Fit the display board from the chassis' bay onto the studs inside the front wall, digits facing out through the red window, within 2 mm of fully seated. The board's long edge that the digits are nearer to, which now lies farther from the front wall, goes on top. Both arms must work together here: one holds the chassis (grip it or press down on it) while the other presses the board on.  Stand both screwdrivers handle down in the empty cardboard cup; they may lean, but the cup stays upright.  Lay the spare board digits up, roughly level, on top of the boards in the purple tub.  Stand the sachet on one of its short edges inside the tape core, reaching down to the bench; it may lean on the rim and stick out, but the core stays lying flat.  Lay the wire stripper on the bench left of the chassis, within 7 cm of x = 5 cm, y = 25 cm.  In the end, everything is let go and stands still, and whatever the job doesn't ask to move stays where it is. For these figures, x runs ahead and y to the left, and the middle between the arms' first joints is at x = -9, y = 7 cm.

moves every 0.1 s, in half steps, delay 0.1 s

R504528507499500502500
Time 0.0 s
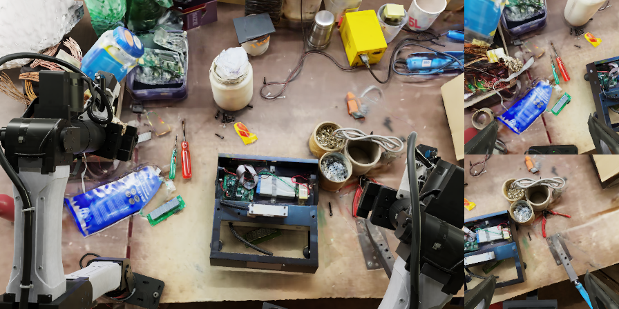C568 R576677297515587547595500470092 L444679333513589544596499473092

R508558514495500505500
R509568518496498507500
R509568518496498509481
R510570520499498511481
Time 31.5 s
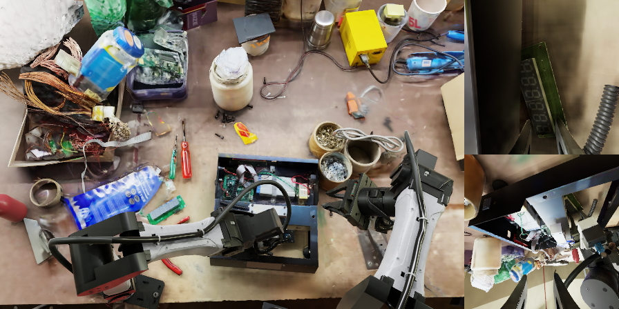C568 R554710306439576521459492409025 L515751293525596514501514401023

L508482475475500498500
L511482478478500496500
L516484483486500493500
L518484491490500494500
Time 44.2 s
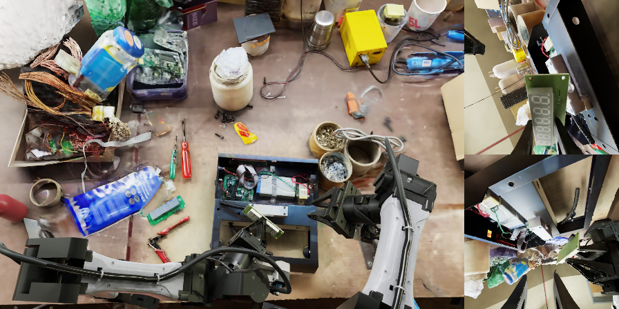C568 R543709300435575514460483410025 L518717297548537580461590482020

R456494475491504506500 L477474516526494503500
R461498479491502506500 L481474513523492502500
R466498482493502506500 L483476513519492503500
R471498485497502505500 L484478510517492502500
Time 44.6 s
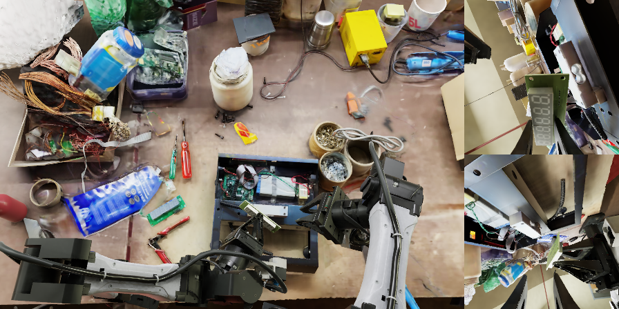C568 R538709297433574511460477411025 L516715299546528584460591491020

R474498486 L486482510515494500500
R474498488499502502500 L486486510515494502500
R475500490 L486488508516494504500
R475500490497502503500 L488490507514494505500
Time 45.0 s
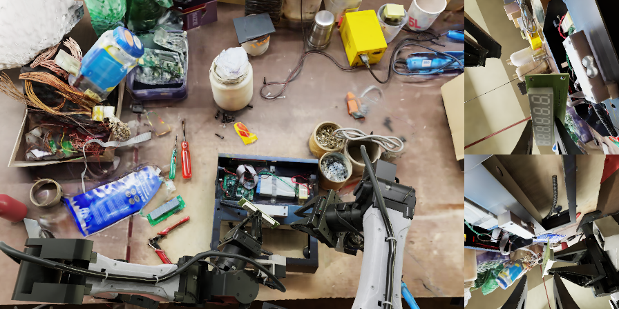C568 R535709295433573510460475412025 L516713300545521587462593497020

R481498491 L489494505510496506500
R488498493 L491496505505496505500
R490498494 L493496504
R490498494 L495496503
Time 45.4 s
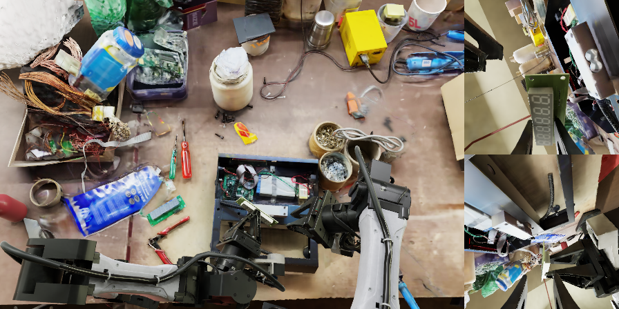C568 R534709294433573509459473413025 L515713300543519588460592499020

R490498494 L495496503
R490498494 L494496502
R491498496 L494496502
R493496498 L494496502
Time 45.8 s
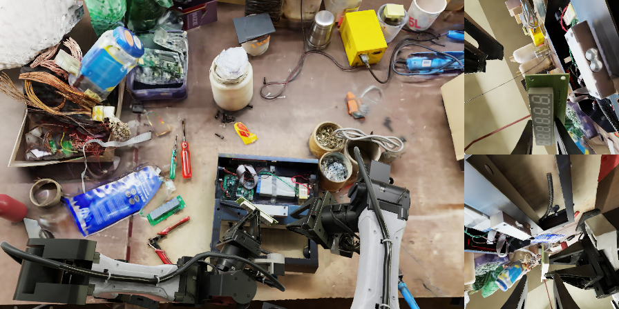C568 R533709294432573509459473413025 L515712300543519588460592499020

R496498499 L496496501
L496496501
L497496503
L497496503
L497496503
L497496503
L497496503
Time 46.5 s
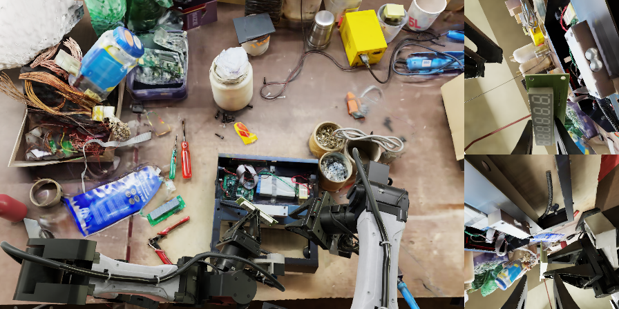C568 R532709294432573509459473413025 L515712300543519588460592499020

L497496503
L496496501
L498496501
L498496501
L498496501
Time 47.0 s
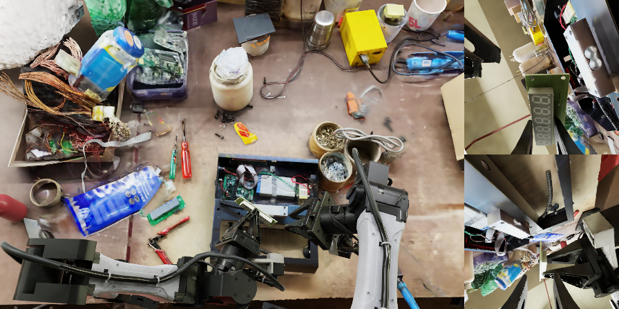C568 R532709294432573509459473413025 L514712300542519589460591500020

L498496501
L498496501
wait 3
R492508502
R483514505499502498500
R484510502
R485510500496506499500
R488512501495506497500
